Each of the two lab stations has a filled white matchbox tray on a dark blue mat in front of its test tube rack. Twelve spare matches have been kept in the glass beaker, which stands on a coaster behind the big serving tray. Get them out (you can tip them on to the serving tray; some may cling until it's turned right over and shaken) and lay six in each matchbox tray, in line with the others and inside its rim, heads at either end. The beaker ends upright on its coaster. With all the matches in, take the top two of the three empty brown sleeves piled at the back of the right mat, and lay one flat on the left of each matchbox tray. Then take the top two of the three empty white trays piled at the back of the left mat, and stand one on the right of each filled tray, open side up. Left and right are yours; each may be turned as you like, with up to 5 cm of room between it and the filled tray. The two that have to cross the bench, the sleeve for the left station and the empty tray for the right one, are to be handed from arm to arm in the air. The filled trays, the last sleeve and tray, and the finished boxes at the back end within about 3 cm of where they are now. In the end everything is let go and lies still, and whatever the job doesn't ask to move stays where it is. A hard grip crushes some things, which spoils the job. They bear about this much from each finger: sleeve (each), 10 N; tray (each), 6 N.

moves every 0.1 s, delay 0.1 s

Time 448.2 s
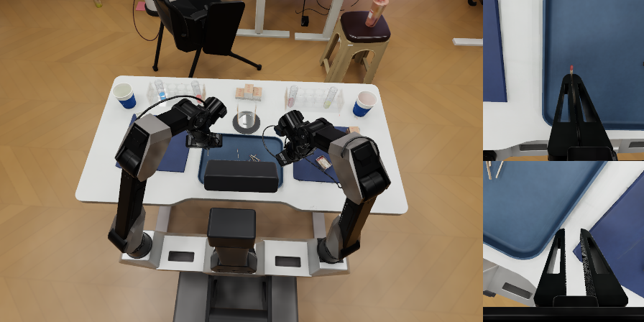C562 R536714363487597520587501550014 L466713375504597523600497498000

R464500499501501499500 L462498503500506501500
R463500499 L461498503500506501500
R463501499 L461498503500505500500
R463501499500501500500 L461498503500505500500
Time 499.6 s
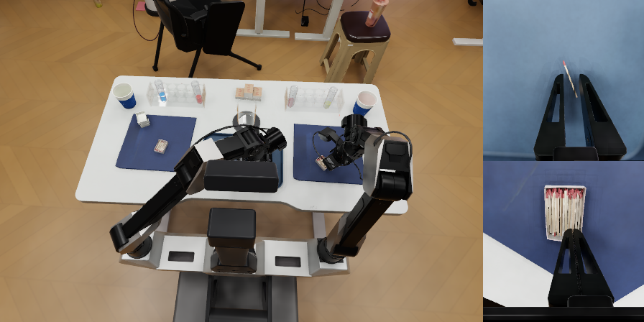C562 R579722365487597519582499558001 L511725370502591542600496505014

R501502500499500500508 L501509498
R500501500499500500505 L500505499500500500486
R500501500 L499504499499500500486
R500494500 L500503499499500501495
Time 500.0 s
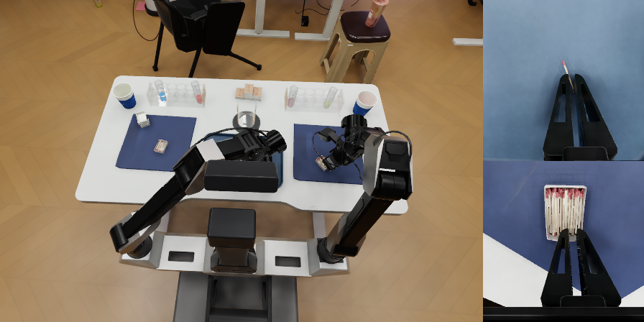C562 R579722365487597519581499558007 L511726370502590543600495505001

R500487500 L500503499
R504482505 L499498498
R507481510 L500492497
R509481513 L500483497499501500499
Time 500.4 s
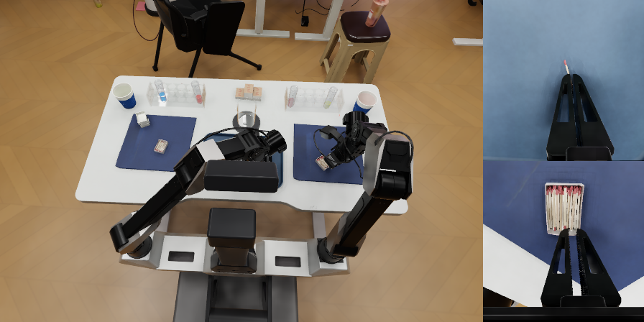C562 R581717366487598518581500558007 L510726369500591542600498505001

R510482513 L502475499500503499499
R506490508 L494470501501504499499
R503496504 L487469502500504499499
L473476502500504500499
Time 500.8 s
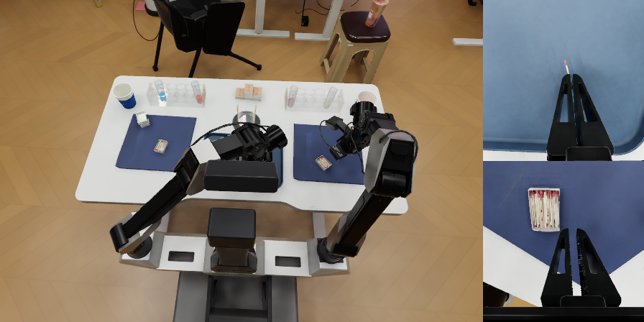C562 R583712369487597519582499558007 L509717369502591542600498500001

L465483504501503500499
L458492502500503501499
L459497501499503501499
L459499502499502500499
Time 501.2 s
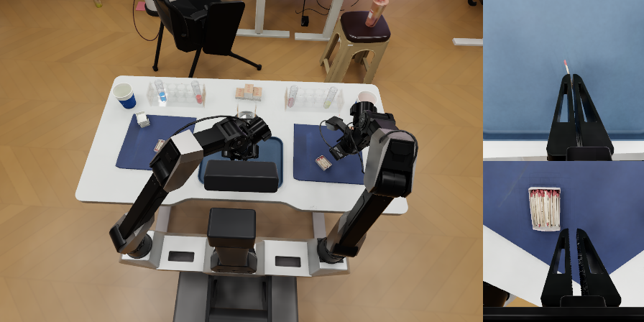C562 R583712369487597519582500558007 L494713371505590542600498494001

L459499502499502500499
L459498503500502500499
L460498503500503500499
L460498503500503500499
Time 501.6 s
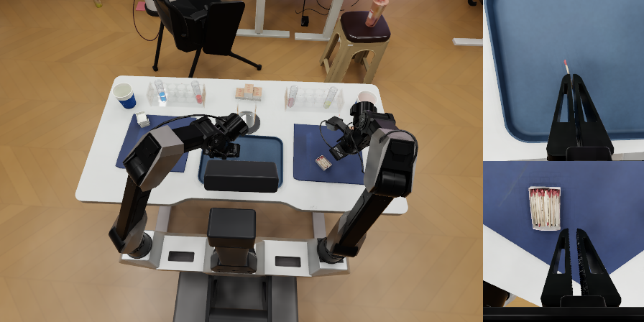C562 R583712369487597519582500558007 L481713372506591542599498489001

L460498503500502500499
L460498503500502500499
L460498503500502500499
L460498503500502500499
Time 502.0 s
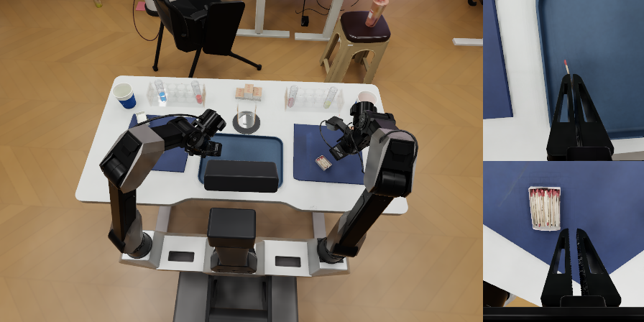C562 R583712369487597519582500558007 L466713374508591541599499484001

L461498503500502500499
L461498503500502500499
L461498503501502500499
L460498503501501500499
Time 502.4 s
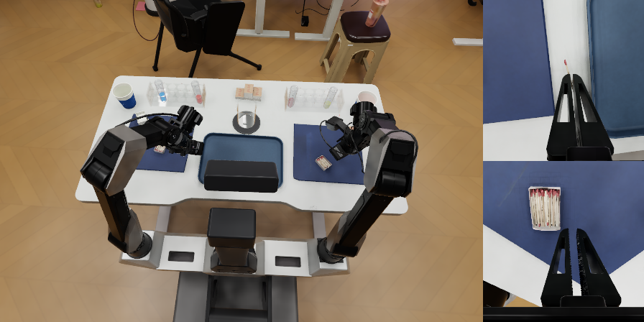C562 R583712369487597519582500558007 L452714375509591541598500479001

L462498502500501500499
L475498502
L480498502500500500499
L481498502501502500499
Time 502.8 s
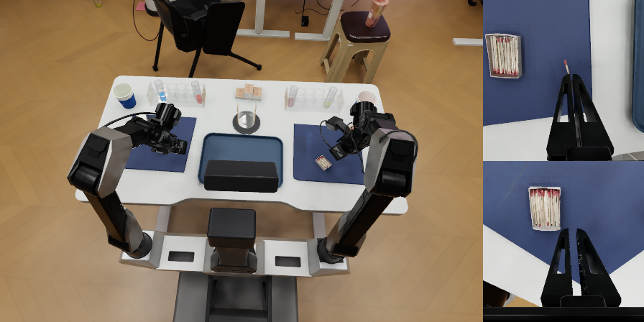C562 R583712369487597519581500558007 L441714376509591540597500477001

L479498502
L483497502501500499499
L490497501
L492498501500500500499
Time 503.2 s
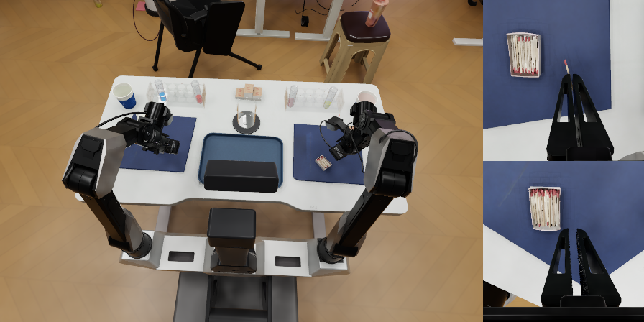C562 R583712369487597519582500558007 L435714377510591540597500476001

L492498501
L491498502500501500499
L492498502
L492498501
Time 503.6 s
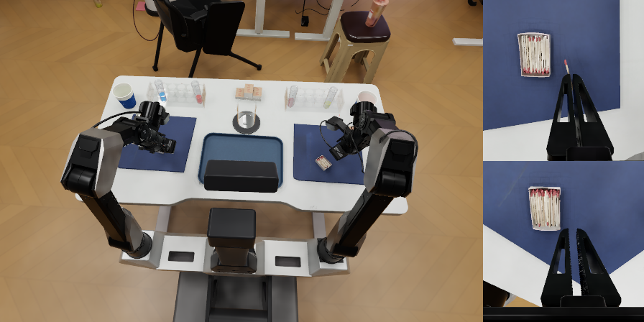C562 R583712369487597519582500558007 L432714378510591540597500475001

L492498501
L494498501
L497498500
L499498500
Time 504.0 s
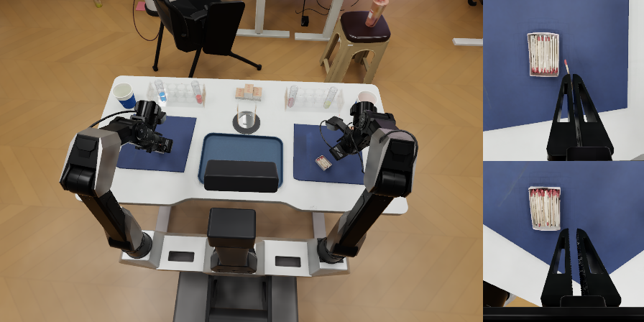C562 R583712369487597519582500558007 L430714378510591540597500475001

L499498500
L499498500
L500498500
L500498500
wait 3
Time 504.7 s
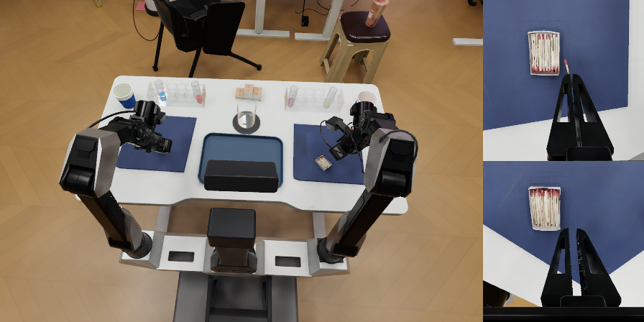C562 R583712369487597519582500558007 L430713378510591540597500475001

hold
R503499503505503502500 L497504505500506500499
R506498506509505503500 L495507511500511500499
R511497507512508504500 L491513517500513500499
R513495509515510505500 L490516520500515500499
R515495509516511505540 L491518514499509500499
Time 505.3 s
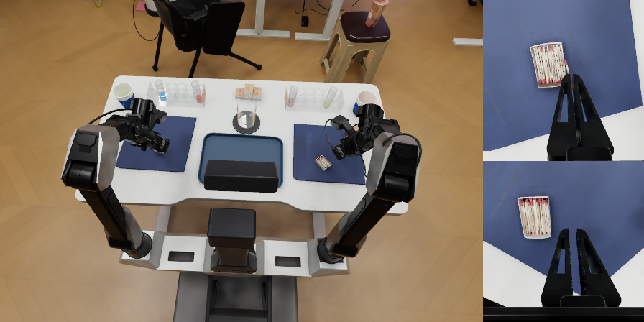C562 R587712373484591537587496549014 L427718383519591537589500454001

R514495508516510505540 L495518508
R514495508516510506531 L499515503
R514496508516510506512 L500512501
R514496508516510505500 L500508499
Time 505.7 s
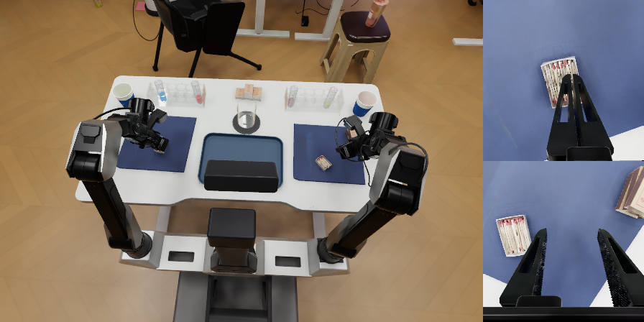C562 R592710377483581556593493537051 L427721385519591537588500453001

R514496508516510505500 L500504500
R514496508516510505500 L500502500500500500514
R514497508515510505500 L500501500500500500508
R514496508515510506500
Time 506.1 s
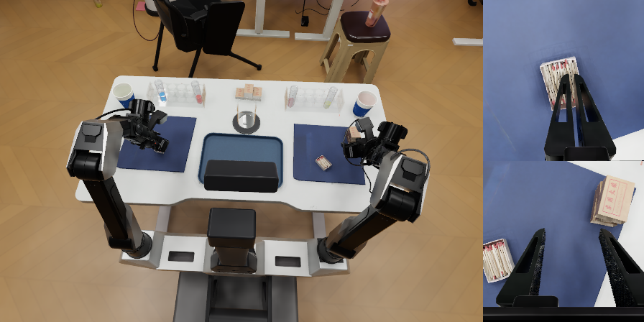C562 R598708382488563577598493521051 L427722385520591537588500453009

R513496508516510506500 L500500500
R514497508516510505500 L500494500
R513500507515510505500 L500487500
R511502506512508505500 L502486499497497501500
